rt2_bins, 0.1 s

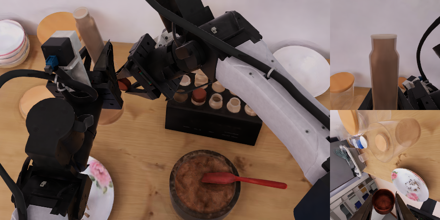R 420 60 228, 21 68 -70, -45 -56 -69, 31. L 426 94 318, 95 -30 4, -30 -93 21, 29. Camera 41 42 799, 48 -7 -88, -14 -99 0

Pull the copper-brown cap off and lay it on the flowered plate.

0 125 134 123 123 125 132 217 127 131 132 129 127 130 216
